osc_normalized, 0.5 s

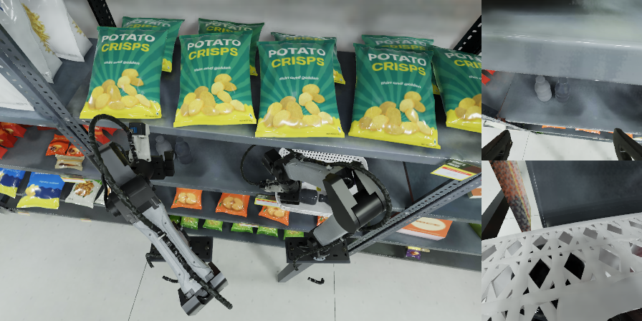R 200 -170 32, 9 -34 -94, 97 -18 16, 69. L 191 271 322, 84 -2 -55, -1 -100 2, 93. Camera -182 32 928, 50 0 -86, 1 -100 0

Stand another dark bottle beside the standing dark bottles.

[-0.017, 0.009, 0.107, -0.006, -0.103, -0.005, 0.18, 0.000, 0.000, 0.000, 0.000, 0.000, 0.000, -1.00]
